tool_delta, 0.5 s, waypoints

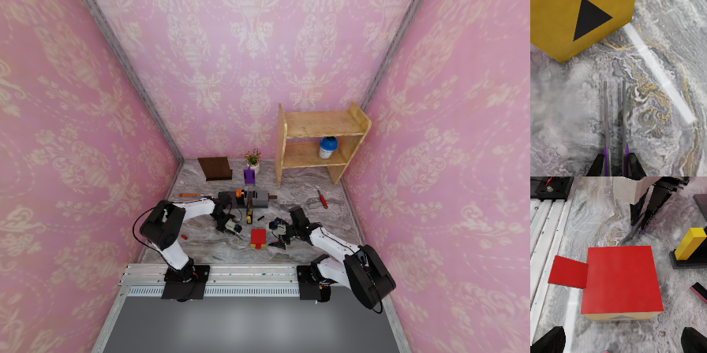R 33 812 268, -82 57 2, 3 1 100, 90. L -166 879 309, 43 86 -27, -52 0 -85, 18. Camera 898, 0 79 62, 100 0 0

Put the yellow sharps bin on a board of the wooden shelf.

R503496501501503501501 L500500500500500500499
